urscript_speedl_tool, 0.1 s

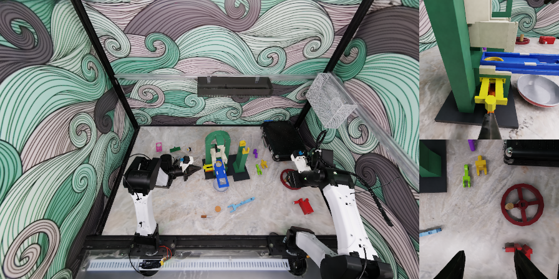R 377 697 362, -8 88 46, 99 1 15, 55. L -58 823 486, 96 15 25, 26 0 -97, 0. Camera 887, 0 76 64, 100 0 0

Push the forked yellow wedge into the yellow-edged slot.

speedl(in_tool([0.000, 0.000, 0.000, 0.00, 0.00, 0.00]), a=5) # right
rq_move(102) # right
speedl(in_tool([0.001, 0.003, 0.028, 0.00, 0.00, 0.00]), a=5) # left
rq_move(255) # left
